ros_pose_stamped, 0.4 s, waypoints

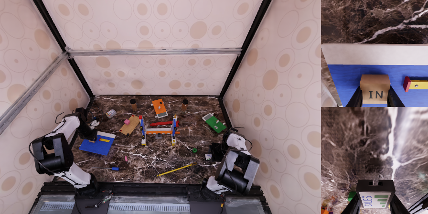R 187 -362 49, 0 27 -96, -100 1 0, 41. L 286 387 78, 5 4 -100, -18 -98 -5, 36. Camera -121 -72 885, 64 2 -77, 2 -100 -1
right_pose: {position: {x: 0.1868, y: -0.3615, z: 0.0487}, orientation: {x: -0.697, y: 0.705, z: 0.095, w: 0.097}}
right_gripper: {position: 0.0414}
left_pose: {position: {x: 0.2855, y: 0.3871, z: 0.0780}, orientation: {x: -0.995, y: 0.092, z: -0.022, w: 0.022}}
left_gripper: {position: 0.0357}

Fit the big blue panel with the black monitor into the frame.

right_pose: {position: {x: 0.1884, y: -0.3598, z: 0.0505}, orientation: {x: -0.697, y: 0.704, z: 0.090, w: 0.102}}
right_gripper: {position: 0.0000}
left_pose: {position: {x: 0.2982, y: 0.3603, z: 0.1293}, orientation: {x: -0.984, y: 0.130, z: -0.073, w: 0.096}}
left_gripper: {position: 0.0000}
